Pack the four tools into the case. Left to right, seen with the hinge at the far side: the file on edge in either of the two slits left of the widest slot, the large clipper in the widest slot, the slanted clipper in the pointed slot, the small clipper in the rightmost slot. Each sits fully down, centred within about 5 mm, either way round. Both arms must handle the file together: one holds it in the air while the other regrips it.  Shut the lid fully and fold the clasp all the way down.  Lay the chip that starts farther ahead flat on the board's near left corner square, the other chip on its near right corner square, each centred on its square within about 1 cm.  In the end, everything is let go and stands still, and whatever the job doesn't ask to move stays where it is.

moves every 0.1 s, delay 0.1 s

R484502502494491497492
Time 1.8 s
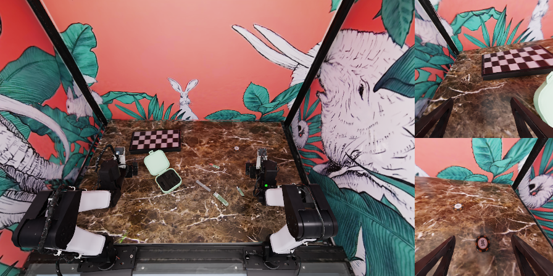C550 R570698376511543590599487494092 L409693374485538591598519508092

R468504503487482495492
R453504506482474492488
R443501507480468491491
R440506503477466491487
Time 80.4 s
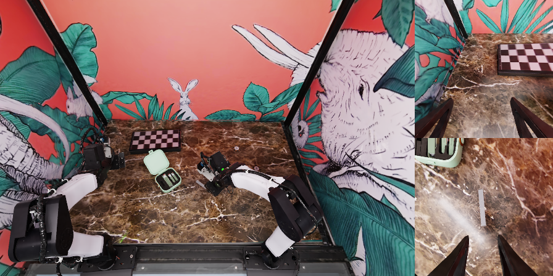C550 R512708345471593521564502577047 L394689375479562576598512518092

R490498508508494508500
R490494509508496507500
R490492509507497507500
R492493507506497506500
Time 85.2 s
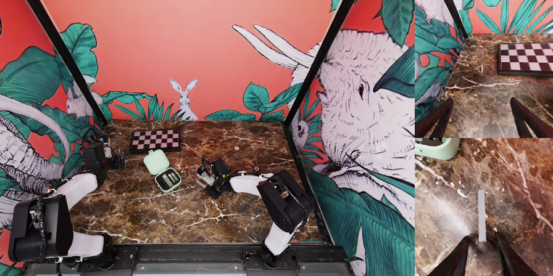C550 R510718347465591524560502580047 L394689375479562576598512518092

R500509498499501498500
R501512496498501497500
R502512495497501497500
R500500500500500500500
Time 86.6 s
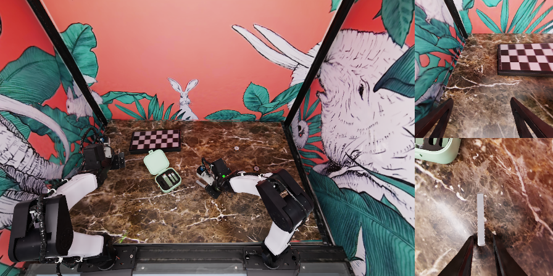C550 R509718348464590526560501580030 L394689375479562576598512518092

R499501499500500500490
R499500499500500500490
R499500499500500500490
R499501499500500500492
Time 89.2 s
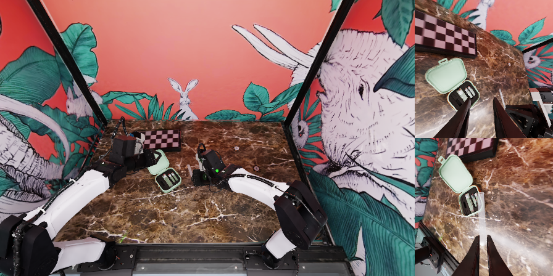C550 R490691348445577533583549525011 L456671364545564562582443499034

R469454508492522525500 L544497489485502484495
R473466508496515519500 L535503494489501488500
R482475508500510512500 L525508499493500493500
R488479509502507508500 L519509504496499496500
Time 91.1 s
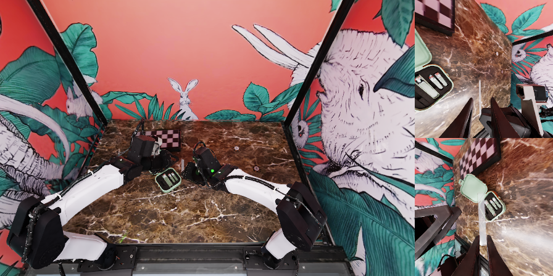C550 R480681348436567537572569499011 L473674360559564549571430508028

R497491505503501502500 L500497501
R498494503 L500497501
R499495503 L500497501
R499494503 L500498501
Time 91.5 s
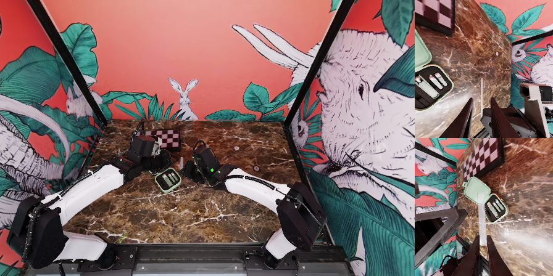C550 R479680349435565539571570500011 L473674360559564549571430508028

R499495503 L500497501
R499495503 L500497501
R499495503 L500498501
R499495503 L500498501
R499495503 L500498501
R499495502 L500498501
R499496502 L500498501
R500498501 L500498501
L500498501
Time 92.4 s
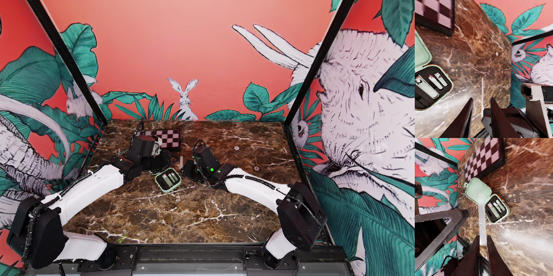C550 R479679350435565539571571500011 L473674360559564549571430507028

L500498501
L500498501
R500501500 L504502500
R500503499500500499500 L507507500499500500500
R501504498 L509510499
R501504498 L508513499
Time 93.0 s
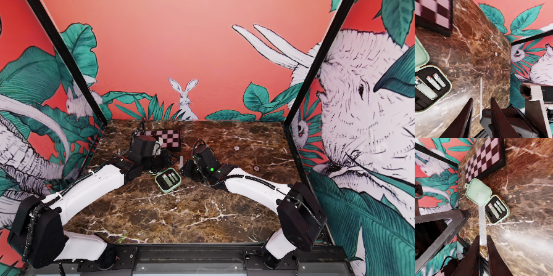C550 R479678350435564540570571501011 L475674360559564549571429507028

R500504498 L506511499
R500504498 L505510499
R500504498 L505512498
R500504497 L504514497
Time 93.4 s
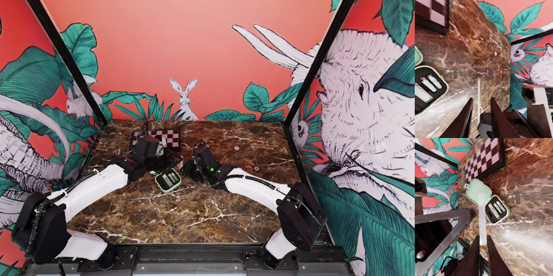C550 R479678350435564540570571501011 L477675361560563550570429506028

R500504498 L502514497
R501504498 L500513496
R501504498 L498512496497499501500
R501504498 L498513495497500501500
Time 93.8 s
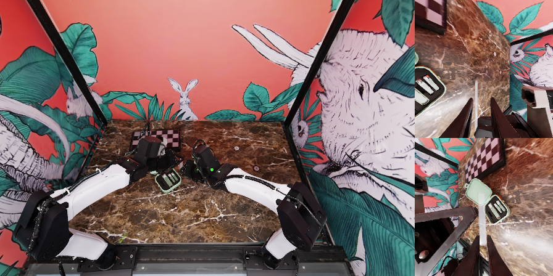C550 R479678350435564540571571501011 L478675362560562550570429506028

R501504498 L498513495497500502500
R501504498 L498513494497500502500
R501504498 L498513494497500502500
R501504498 L498513494497500502500
R501504498 L498513494497500502500
R501504499 L498513494497500502500
R501504499 L498512495497500501500
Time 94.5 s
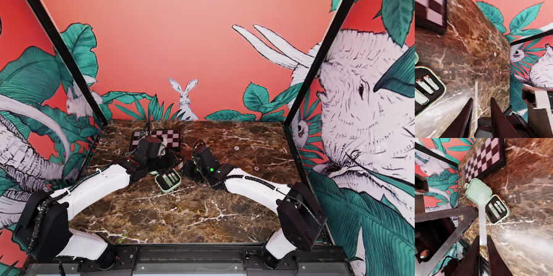C550 R479678350435564540571571501011 L478676361560563550570429506028

R501504499 L498508497
R501504499 L499504499
R501504499
R501503499
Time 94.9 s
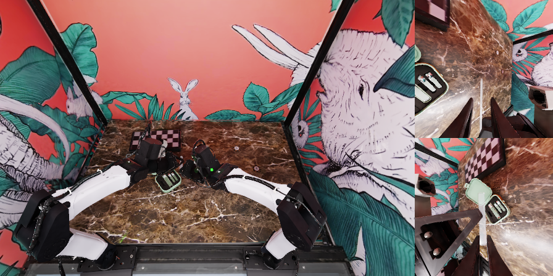C550 R479679350435565540571571501011 L478678360559564549571430508028

R501503499
R501502499
R501502499
R501502499
R501502499
R501502499
R502502499
R501502499
R501502499
R501502499
R501502499
R501502499 L500500500500500500494
L500500500500500500494
L500500500500500500488
L500500500500500500488
L500500500500500500490
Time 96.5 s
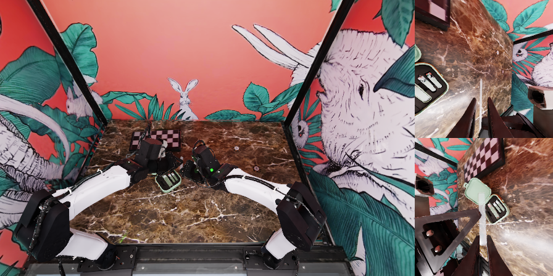C550 R479679350435565540571570500011 L478678360559564549571430508015

L500500500500500500493
L500500500500500500494
L501499499500500500495
hold
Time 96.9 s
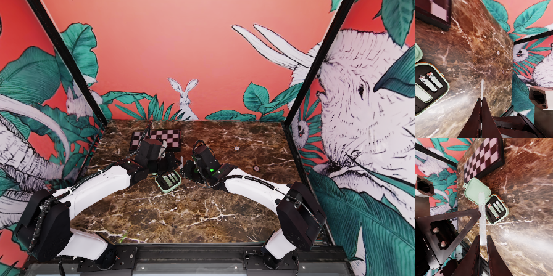C550 R479679350435565540571570500011 L478679360558565549571430508002

hold
hold
L500498500500500500504
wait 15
L501498501
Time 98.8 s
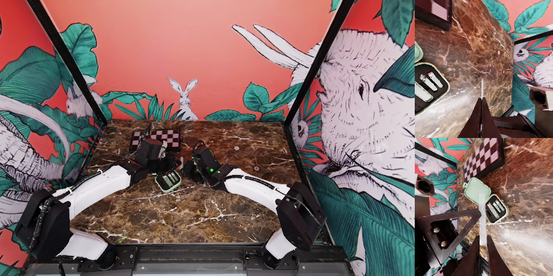C550 R479679350435565539571570500011 L478679360558565549571430509002

L501498501
L501498501
L501498501
L501498501
L501498501
L501498501
L501498501
L501498501
L501498501
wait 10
R500500500500501500515 L488509500495493507500
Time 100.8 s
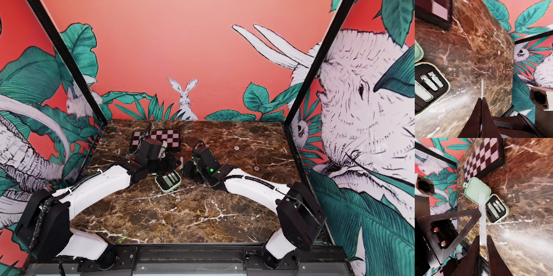C550 R479679350435565539571570501011 L478679360558566549571430509002

R500500500500501500515 L475519499489486515500
R500500500500500500510 L463531498483480523500
L453546493477477529500
R504498500 L443557490475474535500
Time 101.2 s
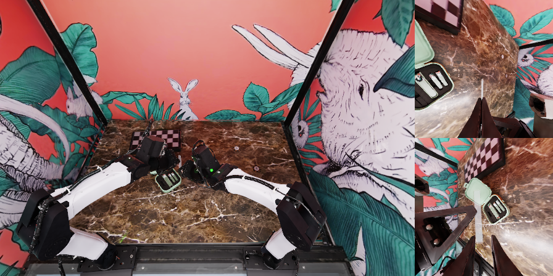C550 R479679350435565540571570501025 L475678362547572551575437520002

R507495500 L438560485475474538500
R512488501 L436559481476475540500
R516480501 L435555480478477541500
R523470503 L443549479481481537500
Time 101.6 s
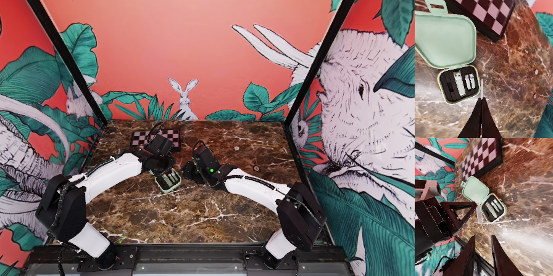C550 R481680349437567539573569500025 L463691363512590542581467548002

R525463503 L451544478484485532500
R527470507503499499500 L465535478488490523500
R528478511506499496500 L475527480491494516500
R534487515509498492500 L482522483493496511500
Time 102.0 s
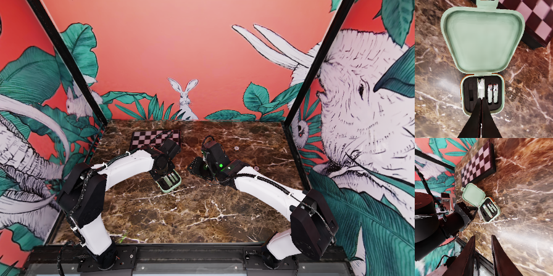C550 R490674351439568541574567499025 L454702361486594533579490561002

R539491518510498489500 L484522483493498510500
R540491518511498488500 L484522483493499509500
R538492517510498487500 L483521482492499509500
R525491511508498491500 L482519482492499509500
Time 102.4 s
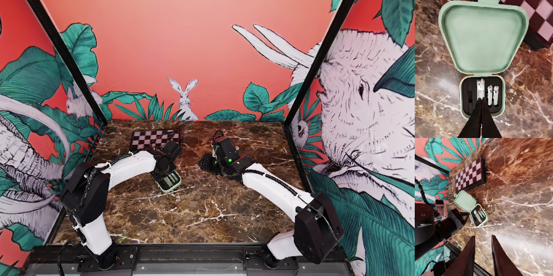C550 R501674357447571546581559503025 L455703362485593533578490562002

R514490506506498495500 L481518481492499510500
R505488503505498499500 L481518481492499510500
R503486503504499501500 L481519481491499510500
R502486503503500501500 L481519481491499510500
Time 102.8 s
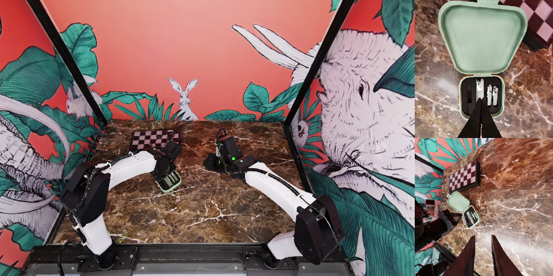C550 R505676358451573547585552507025 L455703362485593534577490563002

R502487504503501502500 L481519481491499509500
R502486504503501502500 L481517481492500509500
R502486504503501502500 L481517481492500509500
R502486504503501502500 L481517481492500509500
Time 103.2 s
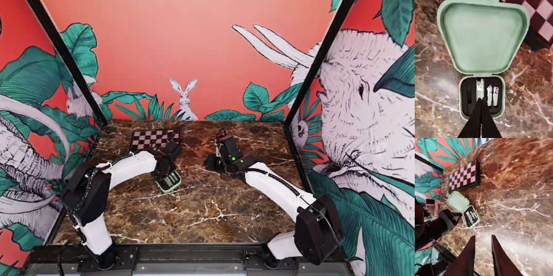C550 R506676358451574547585552507025 L455704362484593534577490563002

R502486505503501502500 L481517481491500509500
R501486505503501502500 L481517480491500509500
R501486505504501502500 L480516480491500510500
R501485505504501502500 L480517480491500510500
R501485505504501502500 L481516480491500509500
R501485504503500503500 L480516481491500509500
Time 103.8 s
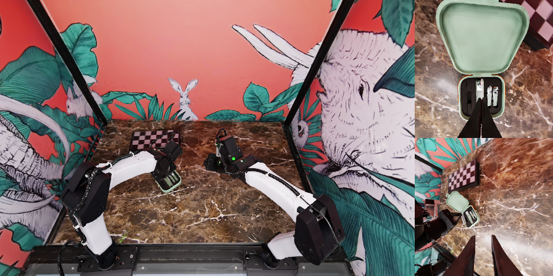C550 R506676358452574547585551507025 L455704362484593534577490563002

R500485504503500503500 L480517480491500510500
R500485504503500503500 L481517480491500510500
R501486504503500503500 L480517480491500509500
R501486504503500503500 L480517480491500509500
R501485504503501503500 L481517480491500510500
R501485504503501503500 L481517480491500509500
R501486504503501503500 L480517480491500509500
R500485504503500503500 L480517480491500509500
R500485504503500503500 L481517480491500510500
R500485504503500503500 L481517480491500509500
R500485504503501503500 L480508481491500509500
R500485504503501503500 L480500480491500509500
R500486504503501503500 L480499483491499509500
R500487504503500503500 L480497487492498509500
R500487504503500503500 L482503487493498508500
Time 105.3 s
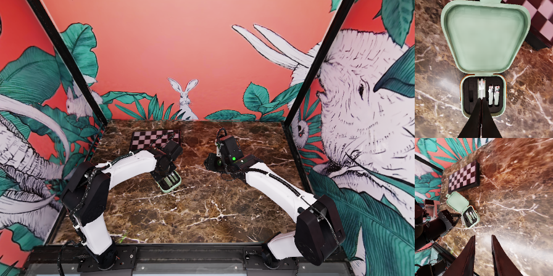C550 R506675358452574547585551507025 L455702361483593532577492563002

R500487504503501502500 L483511484493498508500
R500488504503501502500 L484517482493498508500
R499488504503500502500 L484521482492499509500
R499488503502500503500 L484524480492499509500
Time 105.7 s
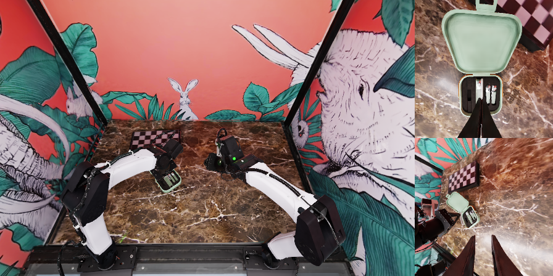C550 R506675358452574547585551507025 L455701362484593533577490564002

R499487503503500503500 L485528479492499509500
R499488503503500503500 L483527479491499510500
R499488504503500502500 L482523481491499510500
R499488504503500502500 L481520482492499510500
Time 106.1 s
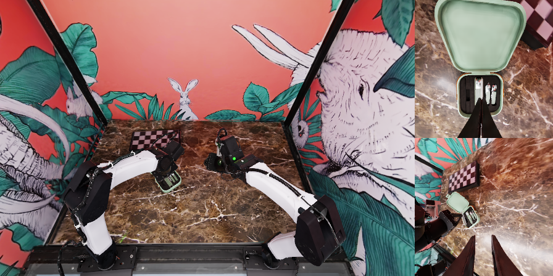C550 R506675358452574548585551507025 L456703361484593533576491564002

R499489504502500502500 L481517482492499509500
R499488504502500502500 L481517482492499509500
R499489504502500502500 L481517481492500509500
R499488504503501502500 L481517481492500509500
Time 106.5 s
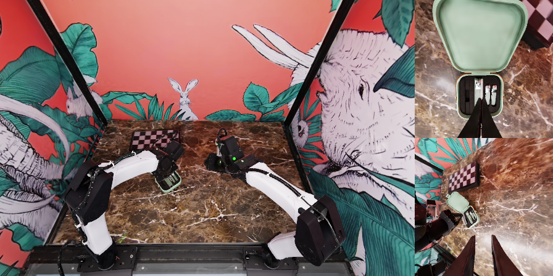C550 R506675358452574547586551507025 L457704362484593533576490564002

R499489504503501502500 L481517481492500509500
R499488504502500503500 L480517481491500510500
R499488504502500503500 L480517481491500510500
R499488504502500503500 L480517481491500510500
R499488504503501502500 L480517481491500510500
R499488504503500502500 L480517481491500510500
R499489504503500502500 L480517481491500510500
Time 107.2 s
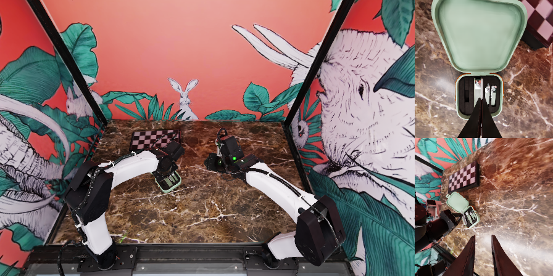C550 R506675358452574548586551507025 L457704362484593533576490564002

R498488503502500503500 L482515482492500509500
R498489503502500503500 L486511486494500507500
R498488503502500503500 L492505492497500504500
R499489504503501502500 L495501496
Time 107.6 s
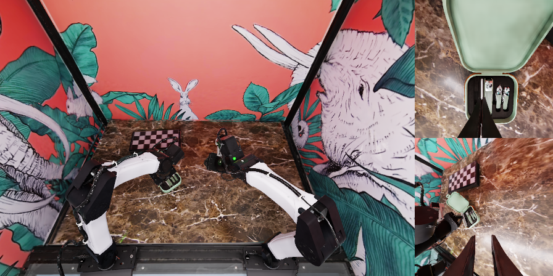C550 R506675358452574548586551507025 L453708358478593528576499564002

R499488504503501502500 L496501496
R499489504502500502500 L496501496
R498488503502500503500 L497501497
R498488503502500503500 L497501497
R498488504502500503500 L497501497
R499489504503500502500 L497501497
R499489504503501502500 L497501497
R499489504503501502500 L498503495497501501500
R498489504502500503500 L500505494495501500500
R498488503502500503500 L501506494495501500500
R498488503502500503500 L501508494495501500500
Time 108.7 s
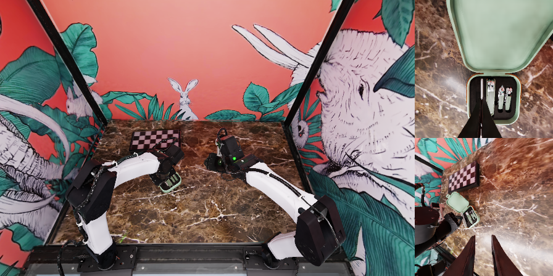C550 R506675358452574548586551507025 L452708357477593527576501564002

R499488504503500502500 L501508495496501500500
R499489504503501502500 L502508496496501500500
R499489504503501502500 L502509496496501500500
R498489503502500503500 L501509496496501500500
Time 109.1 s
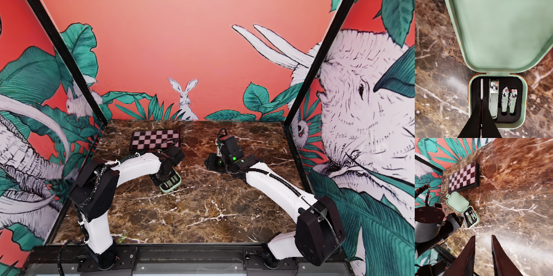C550 R506675358452574548586551507025 L452710357475594524576504564002

R498489503502500503500 L501508496496501500500
R498489503502500503500 L501508496496501500500
R499489504502500503500 L501509495496501500500
R499489504502501502500 L500500500500500500500
R499488504503501502500
R499488504503501502500
R498488503502500503500
R498488503502500503500 L501501497498501499500
R498488503502500503500 L502502495497501499500
R498489503502500503500 L503502496498501498500
R499488504503501502500 L503502497498501498500
R499489504503501502500 L504502498499501498500
R499489504502500503500 L505502499499501497500
R498489503502500503500 L505502500499501497500
R498488503502500503500 L506502500499501497500
R499488504503501502500 L506501500499501497500
R499489504503501502500 L506501501500501496500
R498489504502500503500 L506502501500501496500
R498488503502500503500 L507502501500501496500
R498488503502500503500 L507502501500501496500
R499489504503501502500 L507502501500501496500
R498489504503501502500 L507502501500501496500
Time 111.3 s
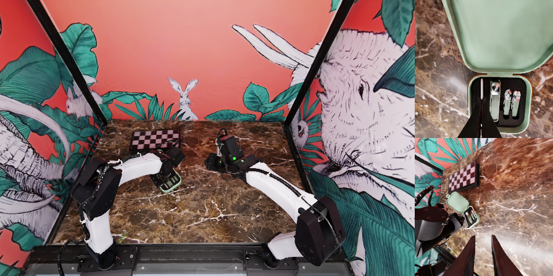C550 R507675358452574548586551507025 L452712357474594524576505564002

R498489504502500503500 L507502501500501496500
R498489503502500503500 L507502501500501496500
R498488503502500503500 L507501501500501496500
R499489504503501502500 L506501500499501496500
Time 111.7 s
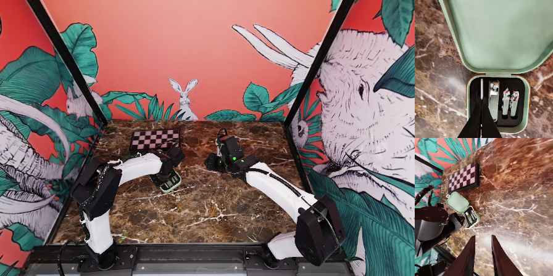C550 R507675358452574548586551507025 L452712357475594524576503564002

R499489504503501502500 L505501500499501497500
R498489504502500503500 L505503500
R498488503502500503500 L504505499
R498488503502500503500 L504507499498501498500
R499489504503501502500 L503509498497501499500
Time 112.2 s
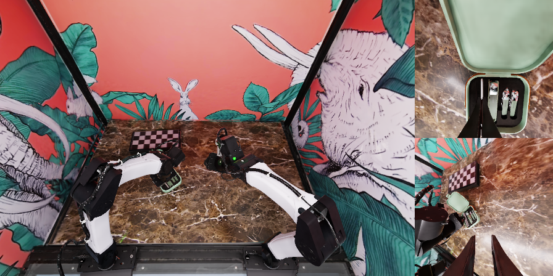C550 R507675358452574548586551507025 L453712357476594525576503564002

R499489504502501502500 L503510498497501500500
R498489503502500503500 L503510498497501500500
R498489503502500503500 L502509498497500500500
R498489503502500503500 L502511497496500500500
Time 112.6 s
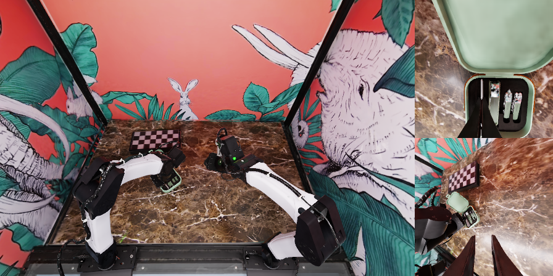C550 R507675358452574548586551507025 L452714357475594524577504564002

R498489504503500502500 L500500500500500500500
R499489504503501502500
R499489504502501502500
R498489503502500503500
R498488503502500503500 L500501500500500500514
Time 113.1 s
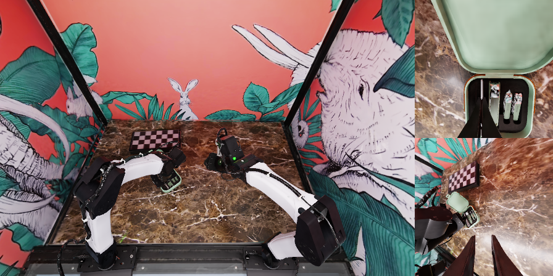C550 R507675358452574548586551507025 L452714357474594524577505564002

R498489503502500503500 L500501500500500500507
R498488503502500503500
R499489504503501502500
R498489504503501502500
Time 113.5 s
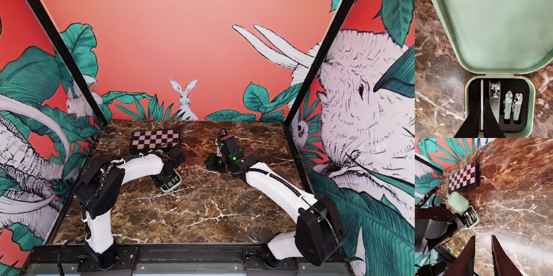C550 R507675358452574548586551507025 L452714357474594524577505564007

R498489504502500503500
R498488503502500503500
R498488503502500503500
R499489504502501502500
R499489504503501502500
R499489504503500502500
R498488503502500503500
R498488503502500503500
R498489503502500503500
R498489504502500503500
R499489504502501502500
R499489504503501502500
R498489504503501502500
R498488503502500503500
R498488503502500503500
R498489503502500503500
R498489503502500503500
R498489504502501502500
R499489504502501502500
R499488504503501503500
R498489503502500503500
R498489503502500503500
R498489503502500503500
R498488504502500503500
R499489504502501502500
R499489504503501502500
R498489504503500502500
R498489503502500503500 L501495501501500499500
R498488503502500503500 L502491502502500498500
R498489503502500503500 L503482504505500496500
R498489503502500503500 L505474506507500494500
R499489504503501502500 L504465506506501494500
R499489504503501502500 L504458507505502495500
R486499503508491500496 L500450509499508495500
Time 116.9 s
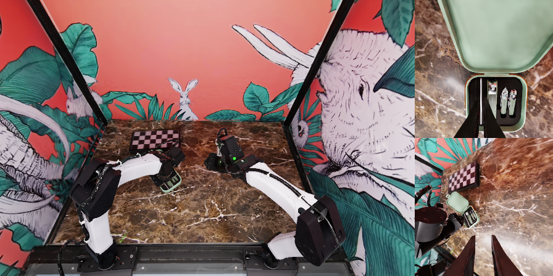C550 R507675358452574548586551507025 L453710357476593527577501564007

R473510502514482498500 L498442513495514494500
R462522502520474496492 L492431517491522492500
R454533500522468494494 L487424516488529491500
R451534501525466494492 L486434513490537490500
